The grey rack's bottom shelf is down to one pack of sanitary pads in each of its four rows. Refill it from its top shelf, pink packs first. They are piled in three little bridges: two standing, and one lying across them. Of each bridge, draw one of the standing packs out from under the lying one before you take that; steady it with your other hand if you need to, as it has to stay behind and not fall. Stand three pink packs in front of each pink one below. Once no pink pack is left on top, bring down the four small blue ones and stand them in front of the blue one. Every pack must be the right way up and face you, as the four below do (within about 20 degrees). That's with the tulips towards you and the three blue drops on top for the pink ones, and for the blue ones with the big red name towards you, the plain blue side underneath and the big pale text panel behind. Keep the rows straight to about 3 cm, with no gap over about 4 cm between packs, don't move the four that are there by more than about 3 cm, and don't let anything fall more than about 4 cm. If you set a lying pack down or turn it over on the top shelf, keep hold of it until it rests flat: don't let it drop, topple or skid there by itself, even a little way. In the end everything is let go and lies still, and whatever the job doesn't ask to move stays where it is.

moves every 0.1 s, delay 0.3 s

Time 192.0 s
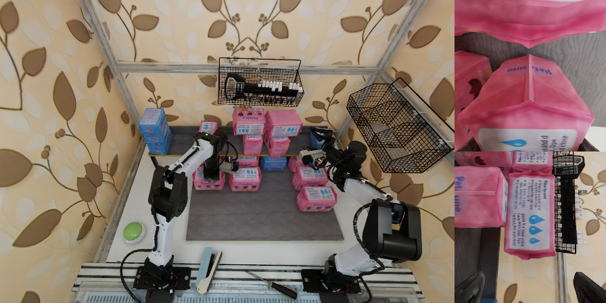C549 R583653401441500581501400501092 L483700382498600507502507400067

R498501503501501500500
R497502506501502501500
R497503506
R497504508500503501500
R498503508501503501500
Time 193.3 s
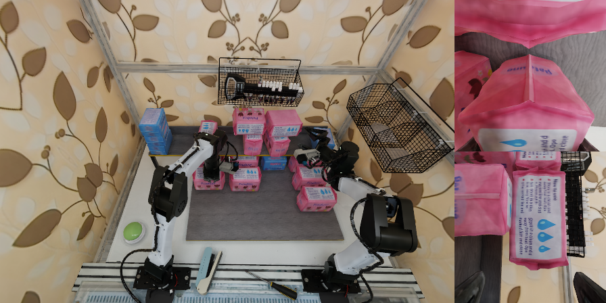C549 R580657405443500582502400501092 L483700382498600507502507400067

R501488504503501499500
R500488504503500499500
R500490503
R500496502
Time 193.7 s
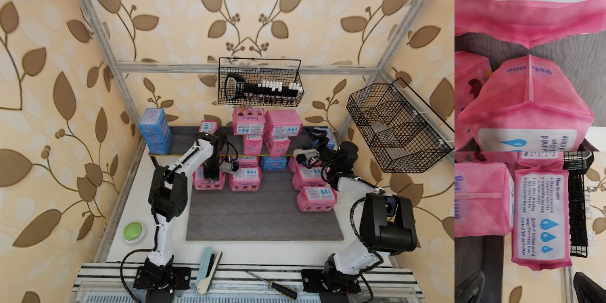C549 R580657405444500583503400502092 L483700382498600507502507400067

hold
R500502500
R499502500
hold
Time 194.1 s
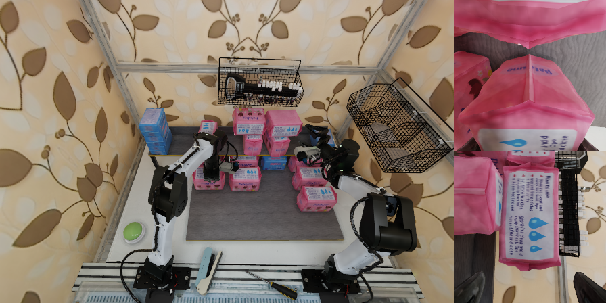C549 R580654406444498583502400499092 L483700382498600507502507400067

hold
hold
hold
hold
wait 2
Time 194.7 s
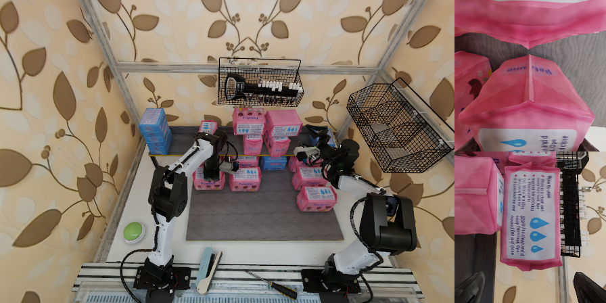C549 R580654406444498583502400499092 L483700382498600507502507400067

hold
R499500502 L500503500500500500527
R498500503 L500508500500500500527
R498501505 L500507500500500500523
R498501505500499501500 L500507499
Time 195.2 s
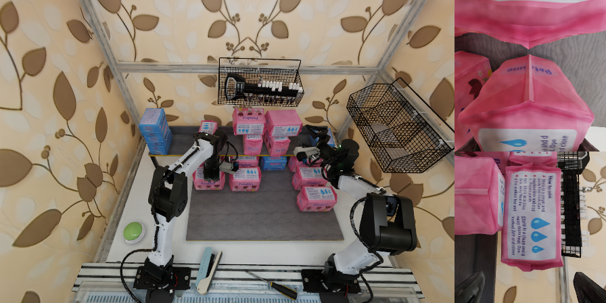C549 R580654406444498583502400499092 L483700382498600507502507400069

R499501504 L499506499
L499505499
R500498500 L499502498
R499496499 L500498499
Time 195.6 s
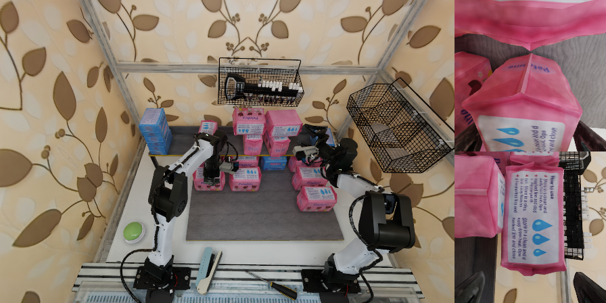C549 R579655408443499582502400500092 L484701383498600507502507400092

R499496499 L500494499
R499496499 L499491499
R500496499 L499487500
R500496499 L500484500
R497497504 L500481499
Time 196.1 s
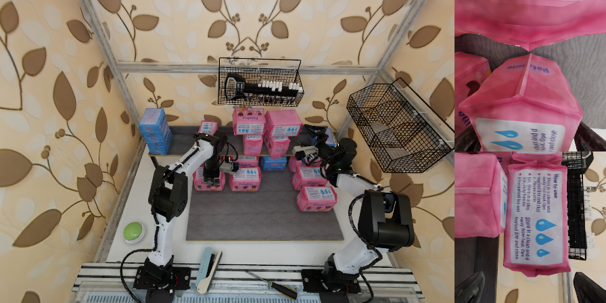C549 R579655408443499582502400500092 L483701382498600507502507400092

R494497509 L499481498
R491498514 L499477496
R490501517 L499473495499498500500
R491504518 L498471493501494498500
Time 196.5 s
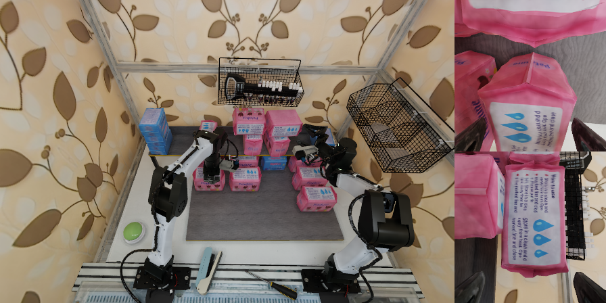C549 R578654409443498582502400499092 L484697383499600508502508400092

R492504519498503500500 L496472491502489496500
R495505516498503500500 L495472492504484493500
R497506514498503500500 L496465494507481490500
R501508510497503500500 L496463497509479489500
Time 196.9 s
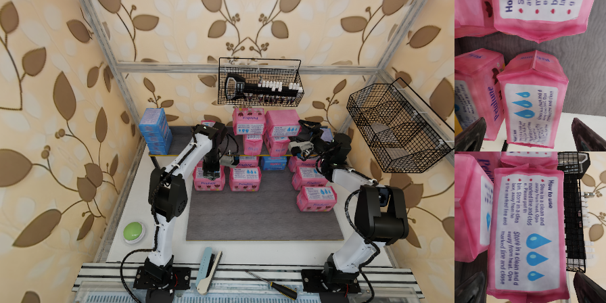C549 R574653413441496580502400497092 L484690383499600509503509400092

R502509507497503500500 L494465501510478488500
R503508504497503500460 L494470505510476487500
R503507503497503500460 L494472507510476487500
R503507503497503500460 L495471509511476486500
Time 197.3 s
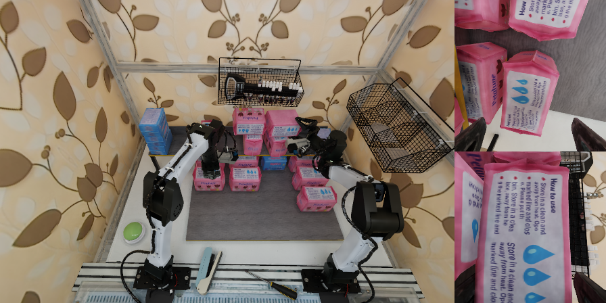C549 R572652417441496581503400497092 L483683381504599514518513403092

R503507503497503500460 L496470510511476486500
R503507503497502500460 L496469511512476486500
R503507502497502500460 L496469512512475486500
R503502501497501500490 L496470512512475486500
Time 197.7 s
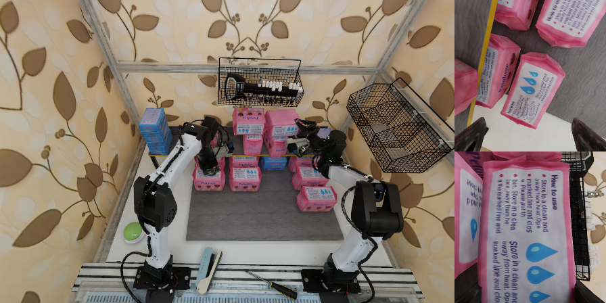C549 R572652417442496581503400497070 L482678382510597522539516410092

R503497499 L495469513513475485500
R502490492 L494469513513475485500
R502484484 L494467514514475486500
R501484484 L496472512512481489500
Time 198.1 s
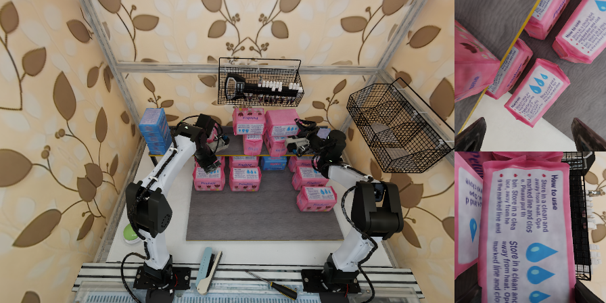C549 R572652417442496581503400497070 L481673383514594531559517421092

R500486486 L496478511510487492500
R500488489 L496483509508492495500
R499488490504499499490 L496485507507495497500
R499488490504499499490 L496485507506496498500
